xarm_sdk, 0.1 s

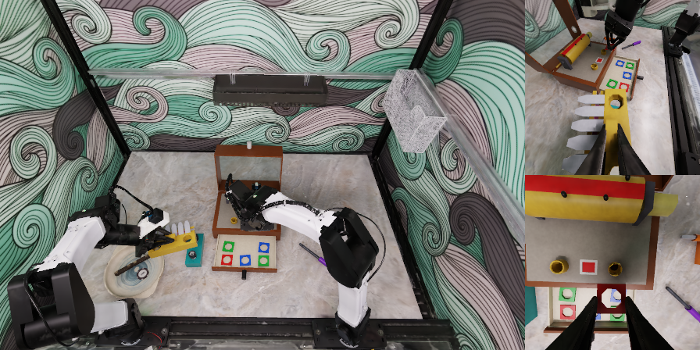R 301 -43 111, 36 -2 -93, 3 -100 3, 36. L 223 221 156, 24 -79 -57, -96 -29 1, 14. Camera -172 -52 900, 66 0 -75, 0 -100 1
right.set_servo_cartesian([300.9, -42.7, 111.2, 178.3, -21.2, 2.4])
right.set_gripper_position(321)
left.set_servo_cartesian([223.0, 221.2, 155.8, 179.2, -55.4, -72.2])
left.set_gripper_position(127)

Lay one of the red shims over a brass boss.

right.set_servo_cartesian([303.5, -43.7, 113.2, 177.9, -22.0, 2.0])
right.set_gripper_position(223)
left.set_servo_cartesian([222.9, 221.0, 155.8, 179.1, -55.5, -72.1])
left.set_gripper_position(0)
